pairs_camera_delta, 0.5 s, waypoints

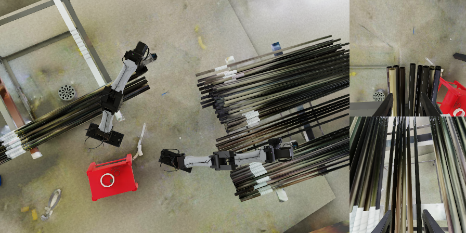R 607 150 1559, 52 -28 81, 29 95 13, 44. L -194 -275 1572, 8 8 99, 51 85 -11, 39. Camera 1647, 14 -11 -98

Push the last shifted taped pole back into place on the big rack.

R: position x=+0 y=+0 z=+0 grip=+1 | L: position x=-14 y=+4 z=-23 rotation rx=+0.2 ry=+2.0 rz=+1.2 grip=+1
